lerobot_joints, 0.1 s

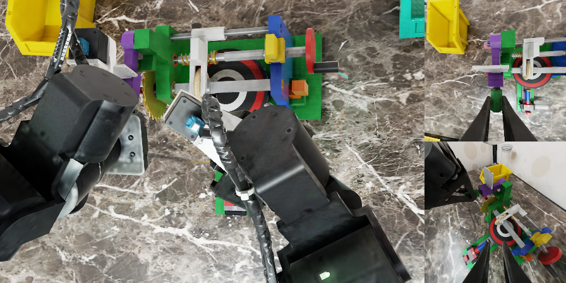R joints 30 89 62 -11 -21 -16, 351 -30 177, 46 68 -58, 83 -56 0, 22. L joints -39 109 104 -71 -20 -33, 362 94 181, 41 13 -90, -2 -99 -15, 19. Camera 299 -189 692, 7 32 -95, 3 -95 -32
{"right_j1.pos": 30.1, "right_j2.pos": 88.7, "right_j3.pos": 62.0, "right_j4.pos": -11.3, "right_j5.pos": -20.7, "right_j6.pos": -15.6, "right_grip.pos": 23, "left_j1.pos": -39.3, "left_j2.pos": 109.4, "left_j3.pos": 104.4, "left_j4.pos": -70.8, "left_j5.pos": -19.9, "left_j6.pos": -33.0, "left_grip.pos": 21}

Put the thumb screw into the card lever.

{"right_j1.pos": 30.1, "right_j2.pos": 88.7, "right_j3.pos": 62.0, "right_j4.pos": -11.3, "right_j5.pos": -20.7, "right_j6.pos": -15.6, "right_grip.pos": 24, "left_j1.pos": -39.1, "left_j2.pos": 109.2, "left_j3.pos": 104.1, "left_j4.pos": -70.4, "left_j5.pos": -20.0, "left_j6.pos": -32.8, "left_grip.pos": 41}
